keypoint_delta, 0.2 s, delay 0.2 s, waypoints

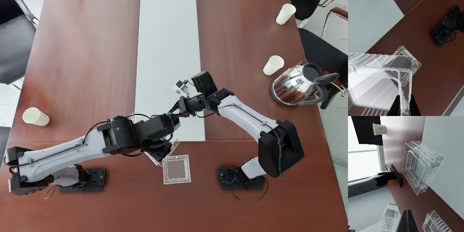R -6 727 239, -86 47 -21, 47 88 8, 2. L -18 665 85, 44 89 -9, 68 -40 -61, 12. Camera 874, 1 95 30, 100 -1 0

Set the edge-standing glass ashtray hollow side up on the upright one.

R500499499497498502502506502 L544501451413534522441511520
